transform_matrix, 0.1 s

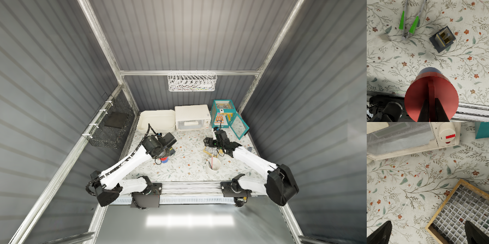R 304 -157 131, 62 28 -73, 9 -95 -29, 92. L 171 188 217, 32 8 -94, 16 -99 -3, 6. Camera -115 49 882, 63 0 -77, -1 -100 -1
right matrix: 0.777 0.087 0.624 0.304 -0.120 -0.952 0.283 -0.157 0.618 -0.294 -0.729 0.131; gripper: 0.092
left matrix: 0.934 0.161 0.319 0.171 0.143 -0.987 0.078 0.188 0.327 -0.027 -0.945 0.217; gripper: 0.006

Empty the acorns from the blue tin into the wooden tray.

right matrix: 0.670 0.354 0.652 0.307 -0.017 -0.871 0.491 -0.111 0.742 -0.340 -0.578 0.155; gripper: 0.093
left matrix: 0.939 -0.079 0.334 0.187 -0.074 -0.997 -0.027 0.182 0.335 0.001 -0.942 0.241; gripper: 0.000
